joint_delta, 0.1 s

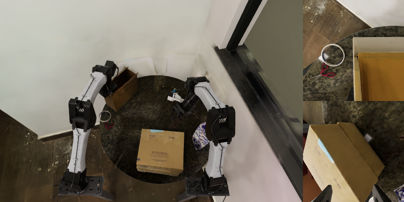R joints 10 120 100 -86 -32 -32, 325 -163 238, -32 49 -81, 50 -64 -59, 56. L joints -12 143 135 -77 -10 -63, 500 235 189, 12 15 -98, 78 -63 0, 3. Camera -116 -15 1114, 53 -2 -85, 0 -100 2

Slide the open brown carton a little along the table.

R500500500500500500501 L486508512491502476497
